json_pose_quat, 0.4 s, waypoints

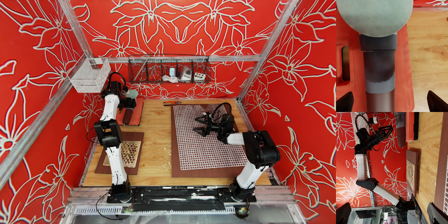R 349 -104 175, 17 98 -4, -9 -2 -100, 95. L 540 352 155, 47 -13 -87, -10 -99 10, 93. Camera -136 63 872, 65 1 -76, 0 -100 -1
{"right": {"position": [0.349, -0.104, 0.175], "rotation": [0.693, -0.714, 0.091, -0.032], "gripper": 0.095}, "left": {"position": [0.540, 0.352, 0.155], "rotation": [0.059, 0.967, -0.038, 0.245], "gripper": 0.093}}

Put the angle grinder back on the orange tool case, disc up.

{"right": {"gripper": 0.093}, "left": {"position": [0.524, 0.355, 0.173], "rotation": [0.054, 0.969, -0.031, 0.241], "gripper": 0.094}}
